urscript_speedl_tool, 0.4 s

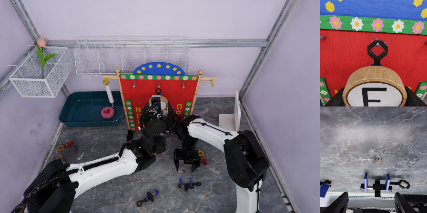R 125 758 295, -5 91 -40, 100 4 -4, 61. L 1 498 452, 1 -1 100, 100 -6 -1, 77. Camera 817, 1 75 67, 100 -2 0

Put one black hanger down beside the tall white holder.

speedl(in_tool([0.000, 0.002, 0.001, 0.00, 0.01, -0.01]), a=5) # right
rq_move(78) # right
speedl(in_tool([0.000, 0.000, 0.000, 0.00, 0.00, 0.00]), a=5) # left
rq_move(74) # left
